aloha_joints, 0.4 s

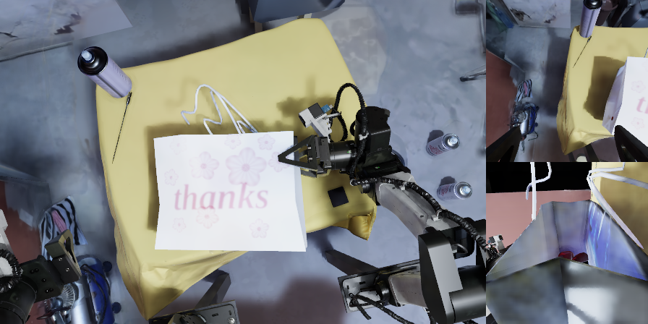R joints 1 97 39 24 -79 58, 316 -55 149, 13 99 -10, -3 -10 -99, 93. L joints 42 78 107 -87 21 31, 244 366 354, 61 6 -79, 9 -100 -1, 93. Camera 209 16 928, 16 2 -99, -21 -98 -5
[0.733, 1.359, 1.861, -1.516, 0.370, 0.542, 0.99, 0.024, 1.698, 0.680, 0.427, -1.383, 1.011, 0.98]

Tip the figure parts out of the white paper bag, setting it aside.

[0.733, 1.359, 1.861, -1.516, 0.370, 0.542, 1.00, 0.024, 1.812, 0.645, 0.645, -1.377, 1.135, 0.55]
